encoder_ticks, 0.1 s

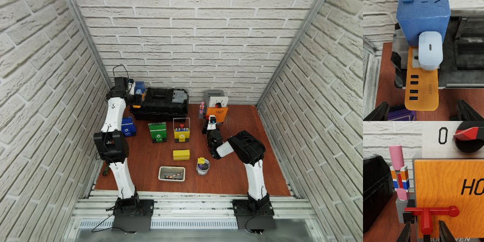R joints 30 126 51 76 29 -1, 490 -120 126, 100 1 1, 1 -100 0, 31. L joints 8 118 119 -49 7 9, 551 357 249, 68 -3 -73, -6 -100 -2, 79. Camera -117 68 885, 62 0 -78, 0 -100 1
2387,3476,2628,2913,2382,2037,31,2137,3391,3407,1496,2124,2147,79

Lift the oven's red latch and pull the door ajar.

2375,3493,2664,2889,2367,2037,32,2137,3391,3407,1496,2124,2147,80
